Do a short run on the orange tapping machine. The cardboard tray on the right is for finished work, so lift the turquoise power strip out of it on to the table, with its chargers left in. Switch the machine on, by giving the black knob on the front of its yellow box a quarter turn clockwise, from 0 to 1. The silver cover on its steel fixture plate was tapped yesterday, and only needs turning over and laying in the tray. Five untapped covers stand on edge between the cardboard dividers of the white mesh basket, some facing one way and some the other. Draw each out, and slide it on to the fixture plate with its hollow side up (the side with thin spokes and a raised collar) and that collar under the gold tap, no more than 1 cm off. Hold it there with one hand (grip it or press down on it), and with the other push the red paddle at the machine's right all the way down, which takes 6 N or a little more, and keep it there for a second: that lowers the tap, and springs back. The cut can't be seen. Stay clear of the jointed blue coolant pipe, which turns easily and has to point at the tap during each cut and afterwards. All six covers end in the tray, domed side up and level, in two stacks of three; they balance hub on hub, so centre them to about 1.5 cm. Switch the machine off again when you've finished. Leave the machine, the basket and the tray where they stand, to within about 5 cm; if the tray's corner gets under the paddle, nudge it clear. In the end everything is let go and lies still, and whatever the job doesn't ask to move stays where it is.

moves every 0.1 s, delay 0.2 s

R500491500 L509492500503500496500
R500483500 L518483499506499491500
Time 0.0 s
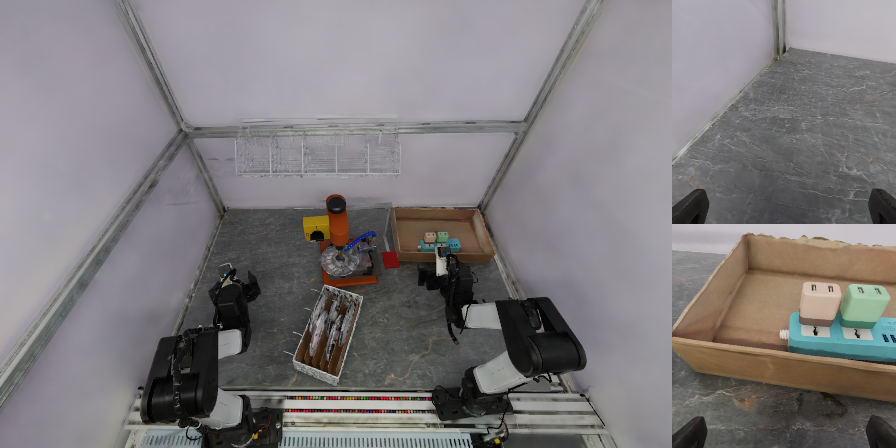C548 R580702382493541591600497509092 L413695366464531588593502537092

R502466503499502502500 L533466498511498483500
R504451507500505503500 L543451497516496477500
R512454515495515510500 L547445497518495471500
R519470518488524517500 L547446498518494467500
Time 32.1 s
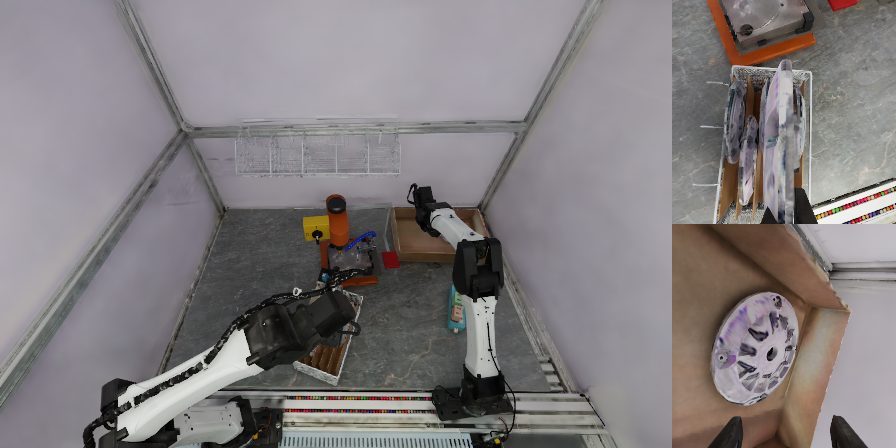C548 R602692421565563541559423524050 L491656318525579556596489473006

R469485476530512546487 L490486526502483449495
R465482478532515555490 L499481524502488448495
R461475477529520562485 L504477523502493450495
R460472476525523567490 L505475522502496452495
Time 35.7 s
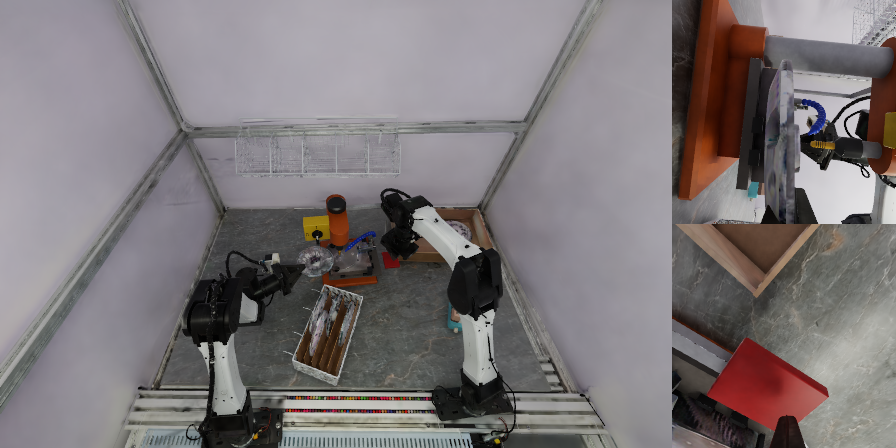C548 R546692381496600505565506424000 L470695375584503554498400509006

L501492500506501500495
L501496499504501500495
hold
hold
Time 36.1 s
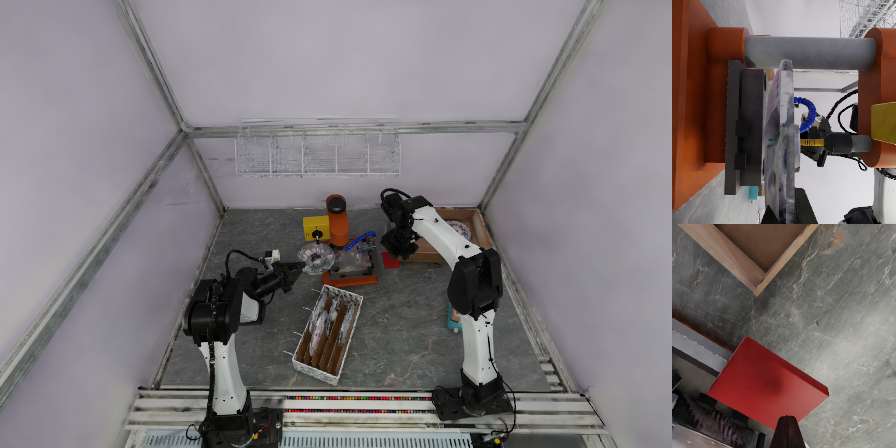C548 R546692381496600505565507424000 L471692376584499554499400501006

hold
hold
hold
hold
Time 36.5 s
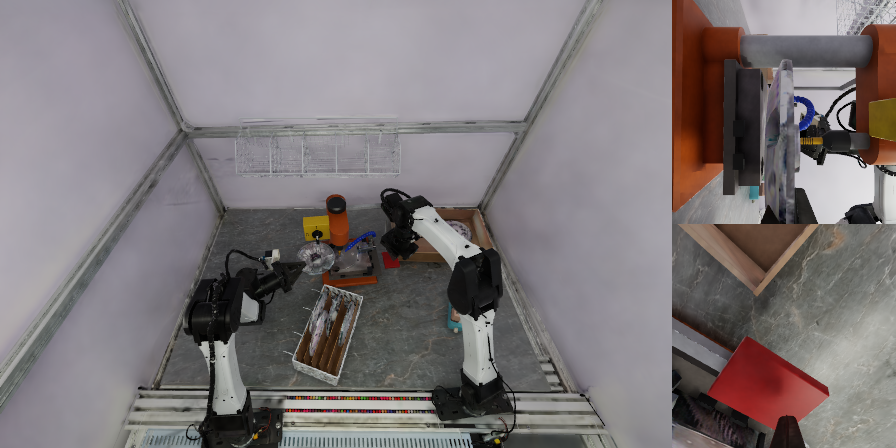C548 R546692381496600505565507424000 L471691376585499553499400499006

L511501501499503500495
L522502503499505500495
L529503504499507500495
L531506504497507501495
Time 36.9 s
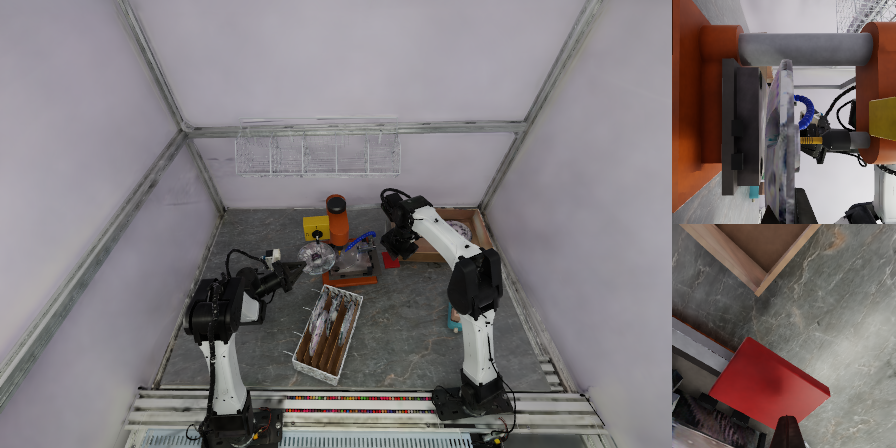C548 R546692381495600505565507424000 L472691376586498552499400498006

L526509504496505501495
L523510504496504501495
R500505500 L521512504496503501495
R501511500 L520513504496502501495
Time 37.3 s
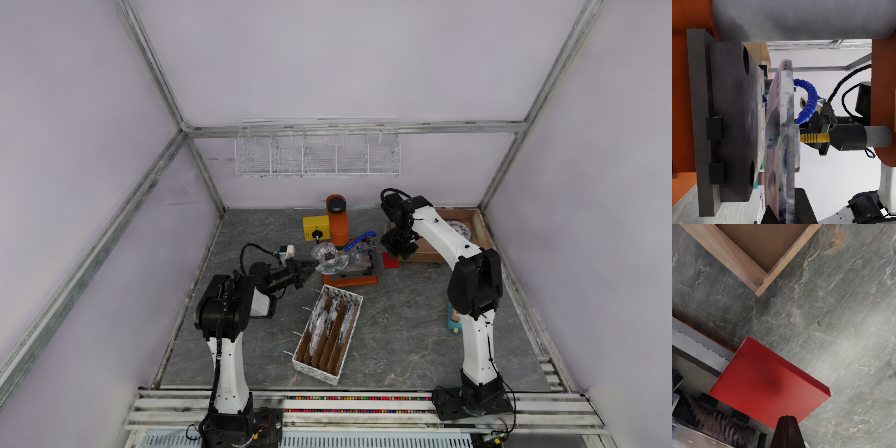C548 R546692381495600505565507424000 L484691376591498542499400497006

R501516500 L514513504497501501495
R502521498 L509513504
R502520499 L503510504498498501495
R502520500 L499506504498497500495
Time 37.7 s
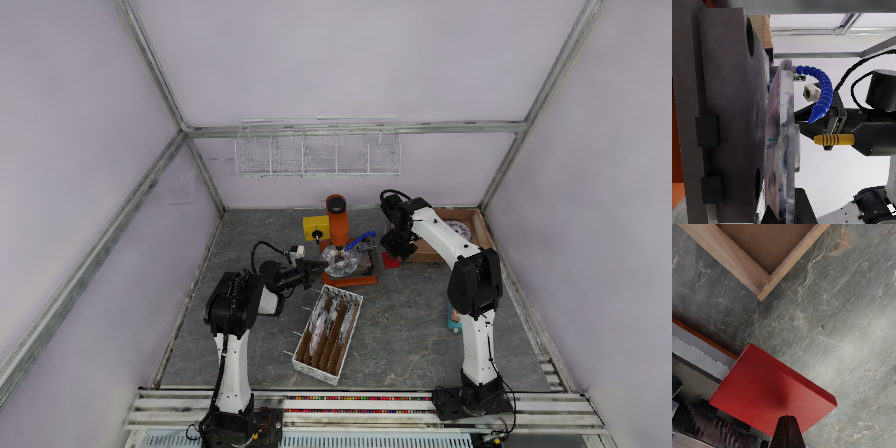C548 R546694382495600506565508424000 L490693376593498538499400498006

R502515499 L498503504499497500495
R503515498 L498503504499497500495
R503515498 L498503504499497500495
R503515498 L498503503498497500495
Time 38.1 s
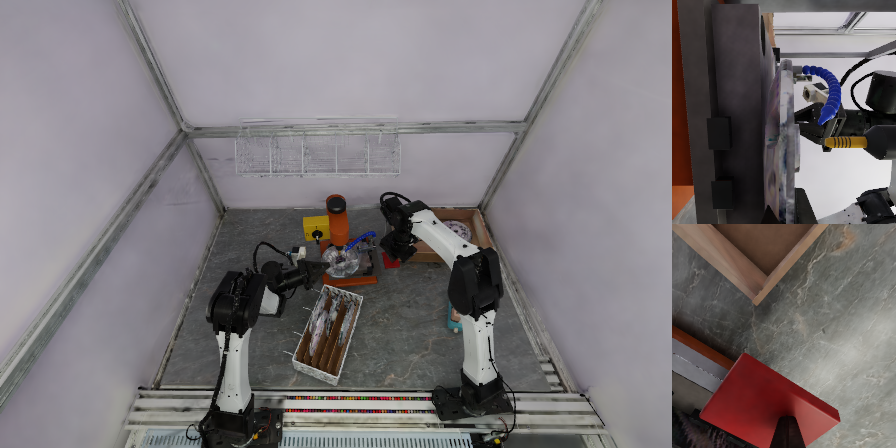C548 R546696382495600506565508424000 L491695376593499538499400499006

R503515498 L499503503
R503515498 L499503502
R503515498 L500503500
R503515498 L500503499
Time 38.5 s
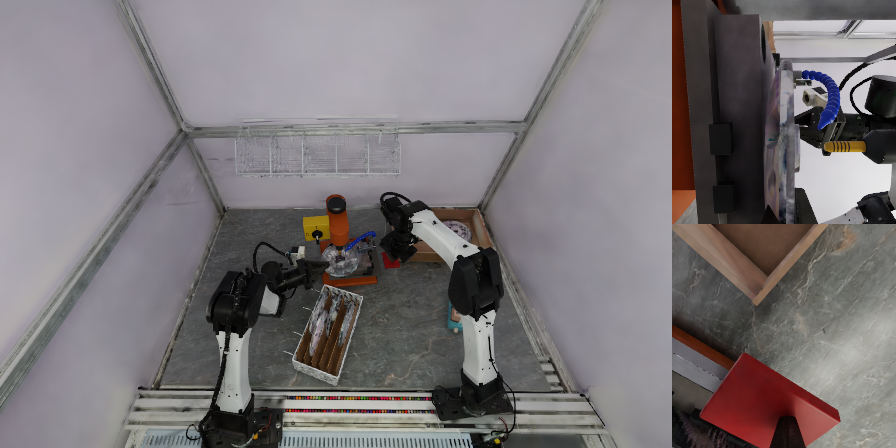C548 R546696382495600506565508424000 L490695377592499540499400499006

R503515498 L500503499
R503515498 L500503499
R503515498 L500503499
R503515498 L500503499
R503515498 L500502499
R503515498 L500502499
R503515498 L500502499
R503523498 L500502499
R503531498 L500502499
R503539498 L500502499
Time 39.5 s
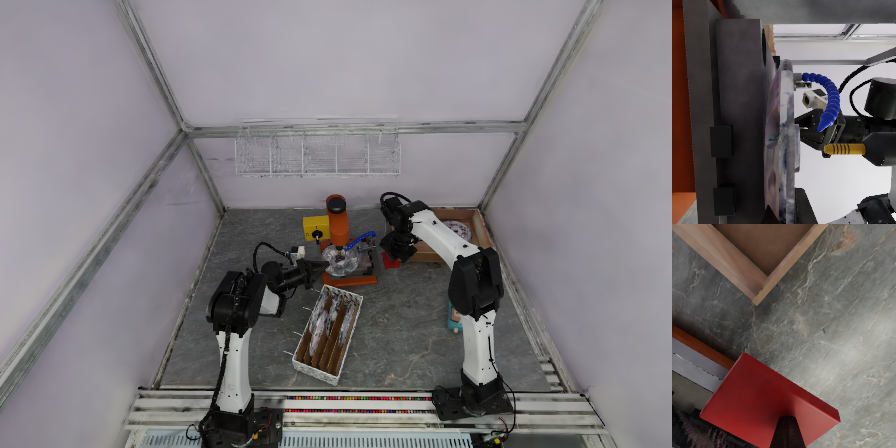C548 R546696382495600506565508424000 L490695377591499541499400499006

R503546498497500498500 L500502499
R503546498497500498500 L500502499
R503544498497500498500 L500502499
R503543497496500498500 L500502499
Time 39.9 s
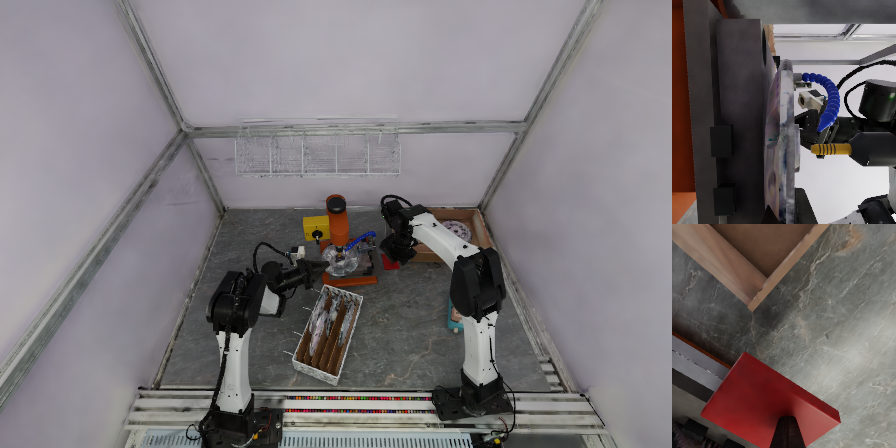C548 R546700382494599508565510424000 L490695377591499541499400499006

R503544497496500498500 L500502499
R503547497496500498500 L500502499
R503549497496500497500 L500502499
R503553497495500497500 L500502499
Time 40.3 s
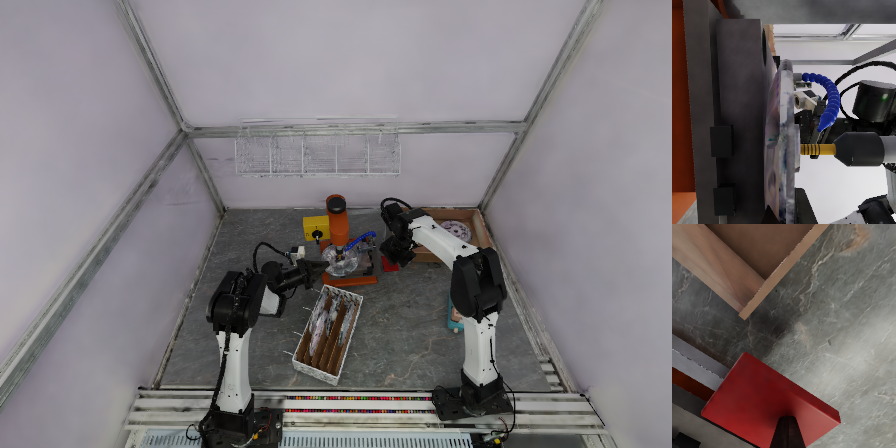C548 R546702382493599509564511424000 L490695377591499541499400499006

R503557497494500497500 L500502499
R503561497494500497500 L500502499
R503565497494500496500 L500502499
R503564498494500496500 L500502500
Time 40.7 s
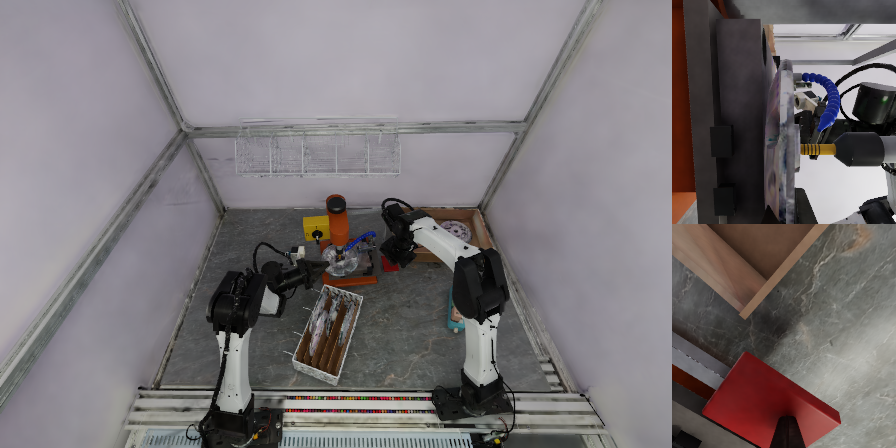C548 R546702382492599511564513425000 L490695377591499541499400499006

R502563498494500496500
R502562498494500496500
R502561499494500496500 L500502500
R503561499494500496500
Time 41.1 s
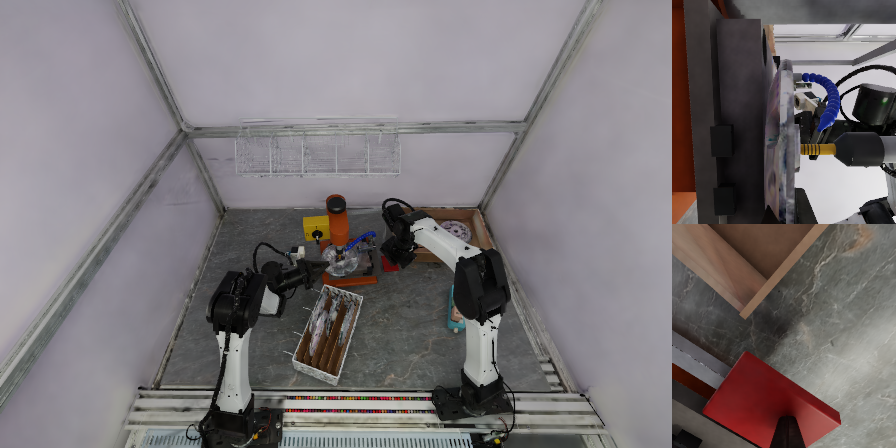C548 R546702382492599512564514425000 L490695377591499541499400499006

R503561499494500496500
R503561498494500496500
R502561499494500496500
R502561499494500496500
R502561499494500496500
R503561498494500496500
R503561498494500496500
R503544499494500496500
R502529499493500496500
R503516497493500496500
R503501497494500496500
R503488497495500497500
R503482497495500497500
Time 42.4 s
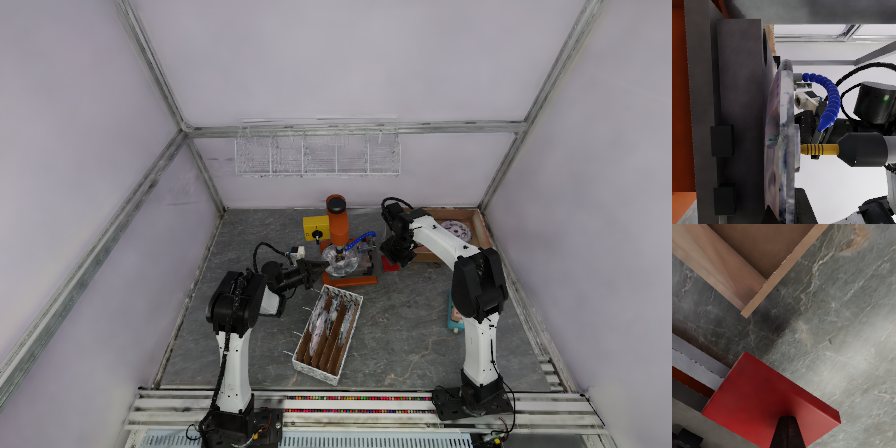C548 R546700382493599509564512424000 L490695377591499541499400499006

R503494497495500497500
R505498492495500496500
R506499491496500497500
R505500493497500497500
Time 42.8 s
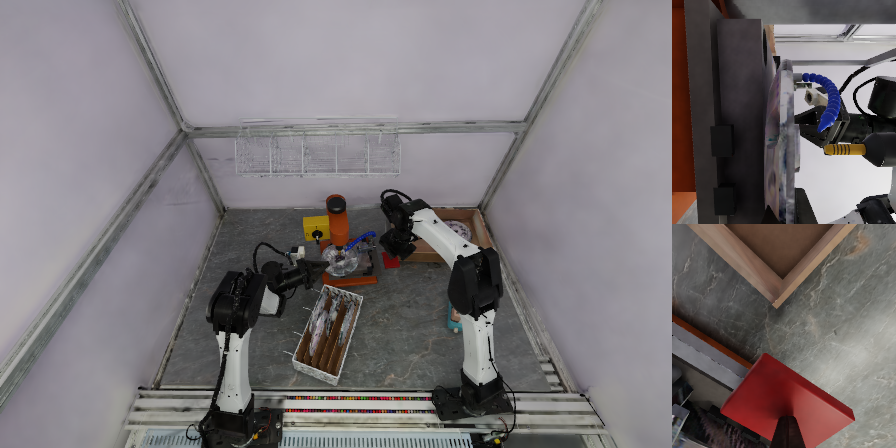C548 R545695384493599508564511424000 L490695377591499541499400499006

R505499495
R504500496
R504500497
R503500498
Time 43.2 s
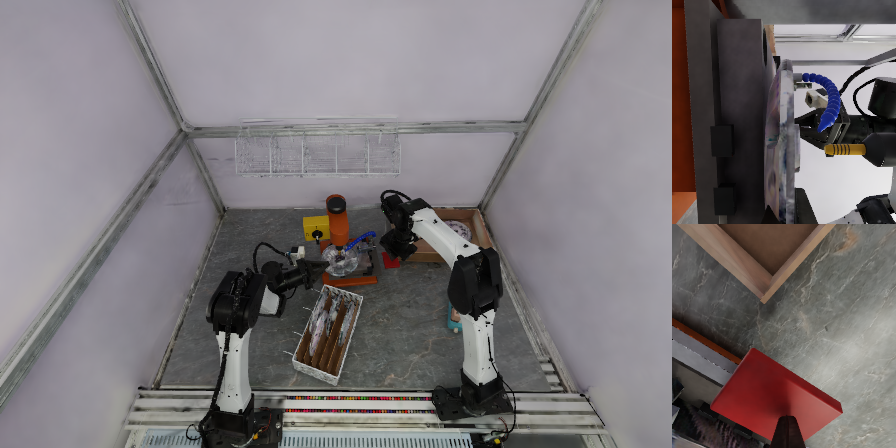C548 R545695382494600506564509424000 L490695377591499541499400499006

hold
hold
hold
hold
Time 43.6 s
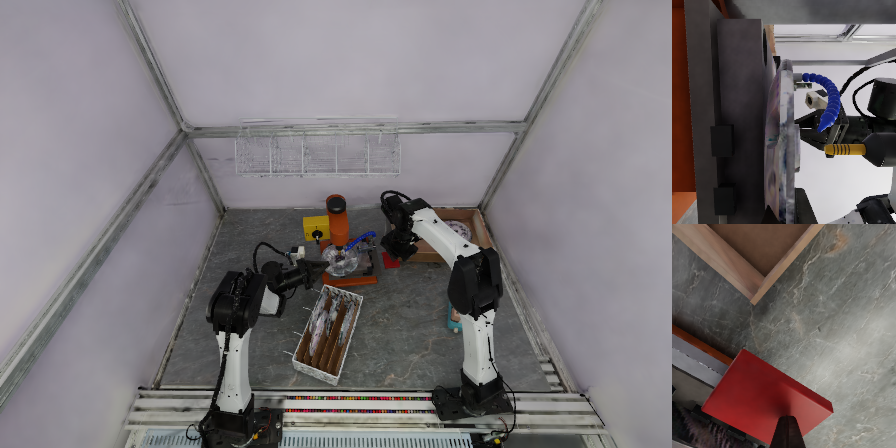C548 R546695382496600505564507424000 L490695377591499541499400499006

hold
R499492500502499502500 L490496498500498500495
R500484500503499503500 L480490496500496500495
R500476495508496507500 L465490494499493500495
R500469491513493511500 L451489495501490500495
R501466487518490515500 L441487495503488500495
